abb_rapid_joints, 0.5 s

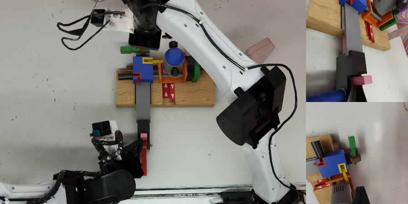R joints 39 130 133 -80 6 -44, 390 -17 159, 25 4 -97, 96 -14 24, 0. L joints -81 89 21 32 -38 -74, 153 -1 52, 70 -52 -49, -8 -74 67, 0. Camera 0 0 854, 31 -5 -95, -3 -100 4
T_ROB_R: MoveAbsJ [38.7,130.4,132.6,-80.2,6.2,-44.5], vmax, fine, tool0;
T_ROB_R: g_MoveTo 0.0;
T_ROB_L: MoveAbsJ [-80.9,89.4,20.6,32.0,-37.5,-73.9], vmax, fine, tool0;
T_ROB_L: g_MoveTo 0.0;

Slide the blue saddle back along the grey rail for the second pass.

T_ROB_R: MoveAbsJ [36.4,138.3,131.5,-80.1,-1.3,-53.3], vmax, fine, tool0;
T_ROB_L: MoveAbsJ [-80.9,89.4,20.6,32.1,-37.5,-73.9], vmax, fine, tool0;
